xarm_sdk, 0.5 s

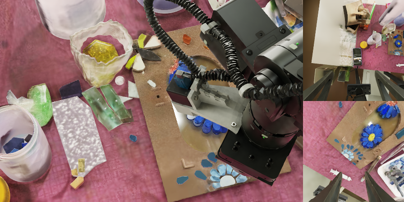R 317 -146 83, 3 3 -100, 66 -75 0, 52. L 280 272 307, 47 0 -88, 0 -100 0, 94. Camera 150 46 772, 36 -14 -92, -35 -94 0
right.set_servo_cartesian([316.6, -145.6, 83.1, 179.9, -2.5, 41.6])
right.set_gripper_position(467)
left.set_servo_cartesian([279.8, 272.3, 306.6, 179.9, -28.3, 0.1])
left.set_gripper_position(850)

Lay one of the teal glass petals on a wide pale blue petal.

right.set_servo_cartesian([310.5, -142.8, 63.2, 180.5, 0.0, 51.5])
right.set_gripper_position(456)
